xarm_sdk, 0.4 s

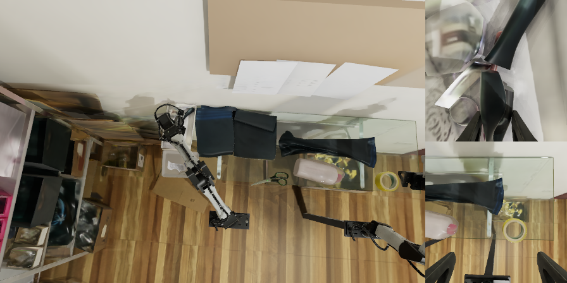R 268 -392 317, 47 2 -88, 2 -100 -1, 94. L 460 663 32, 35 1 -94, -24 -96 -10, 34. Camera 124 442 1499, 19 2 -98, 7 -100 0
right.set_servo_cartesian([268.3, -392.3, 316.8, -179.2, -28.0, 0.7])
right.set_gripper_position(850)
left.set_servo_cartesian([460.5, 663.2, 32.0, -173.7, -19.3, -16.2])
left.set_gripper_position(305)

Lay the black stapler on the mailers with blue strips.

left.set_servo_cartesian([436.0, 651.9, 117.1, -173.6, -18.7, -16.2])
left.set_gripper_position(0)
